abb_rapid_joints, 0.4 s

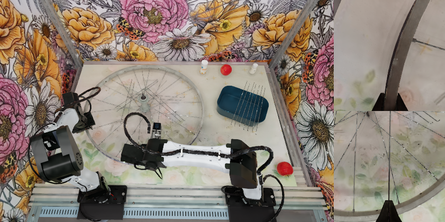R joints 79 115 97 -65 30 81, 159 86 137, 52 2 -85, -5 -100 -6, 1. L joints 20 91 52 -35 -3 -7, 297 428 56, 25 15 -96, 47 -88 -1, 14. Camera -124 29 928, 51 1 -86, 2 -100 -1
T_ROB_R: MoveAbsJ [79.4,114.5,97.3,-64.6,30.5,81.3], vmax, fine, tool0;
T_ROB_R: g_MoveTo 1.0;
T_ROB_L: MoveAbsJ [20.4,90.7,52.3,-34.9,-3.0,-6.6], vmax, fine, tool0;
T_ROB_L: g_MoveTo 14.3;

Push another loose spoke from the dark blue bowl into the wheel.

T_ROB_R: MoveAbsJ [70.9,118.4,95.6,-57.1,29.4,70.0], vmax, fine, tool0;
T_ROB_R: g_MoveTo 0.0;
T_ROB_L: g_MoveTo 9.3;
